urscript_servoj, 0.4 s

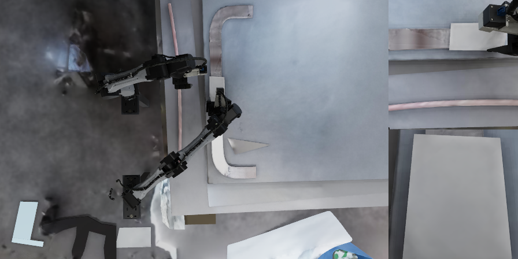R joints 40 156 144 -51 -31 -42, 417 210 43, -2 65 -76, 100 0 -3, 72. L joints 13 78 98 -83 5 11, 281 298 308, 48 2 -88, 1 -100 -2, 93. Camera 240 68 2000, 3 0 -100, 100 -2 3
servoj([0.6969, 2.7198, 2.5189, -0.8900, -0.5344, -0.7323]) # right
rq_move(58) # right
servoj([0.2249, 1.3531, 1.7157, -1.4423, 0.0914, 0.1982]) # left
rq_move(2) # left

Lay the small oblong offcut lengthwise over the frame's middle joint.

servoj([0.6974, 2.7220, 2.5316, -0.9051, -0.5272, -0.7359]) # right
rq_move(0) # right
